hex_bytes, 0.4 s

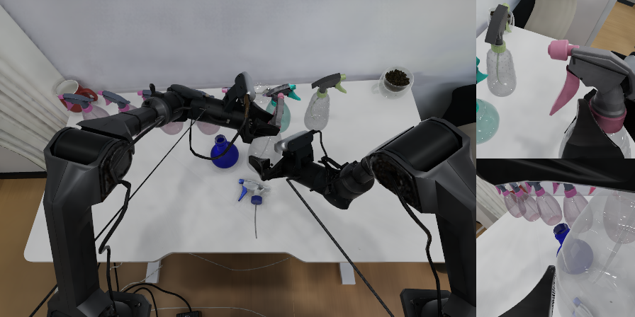R 5 685 373, -69 37 62, 72 39 57, 84. L 23 601 403, 89 46 -1, 13 -27 -95, 33. Camera 850, -8 88 47, 100 10 0

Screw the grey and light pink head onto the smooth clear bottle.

7FE7FB7FF80080080091D7F68957F7800800800FFF
